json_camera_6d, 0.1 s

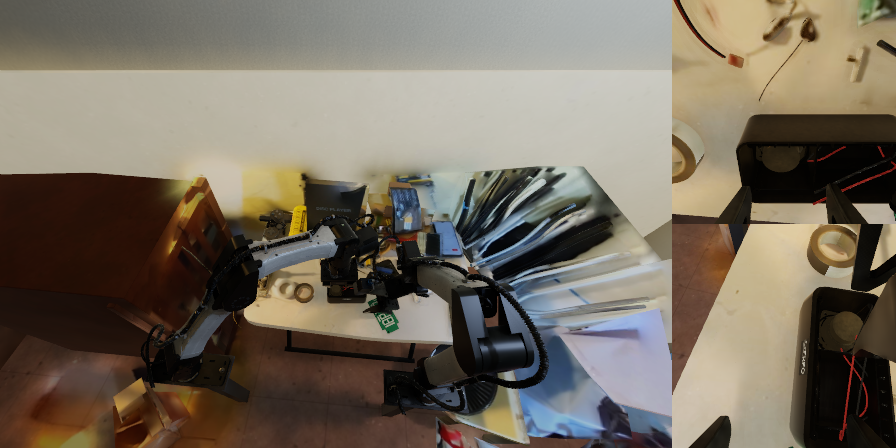R 85 221 815, -72 44 53, -12 -84 53, 68. L 6 180 833, -3 62 78, 100 0 4, 45. Camera 826, 2 -62 -79
{"right": {"position": [0.085, 0.221, 0.815], "rotation": [-0.678, -0.316, -0.664, -0.122, -0.842, 0.525], "gripper": 0.068}, "left": {"position": [0.006, 0.180, 0.833], "rotation": [-0.021, -0.783, 0.622, 0.999, 0.004, 0.040], "gripper": 0.045}}

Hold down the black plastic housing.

{"right": {"position": [0.085, 0.235, 0.827], "rotation": [-0.680, -0.322, -0.658, -0.119, -0.838, 0.533], "gripper": 0.068}, "left": {"position": [0.005, 0.181, 0.838], "rotation": [-0.021, -0.783, 0.621, 0.999, 0.005, 0.040], "gripper": 0.045}}
